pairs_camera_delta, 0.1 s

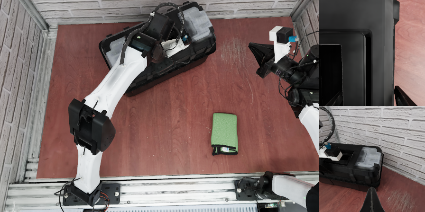R 285 -182 717, -63 -64 43, 76 -61 22, 0. L 16 -172 848, 24 -6 97, 45 89 -5, 68. Camera 915, -2 -33 -94

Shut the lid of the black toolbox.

L: position x=+0 y=+0 z=+3 rotation rx=-5.4 ry=+2.5 rz=-4.0 grip=-37
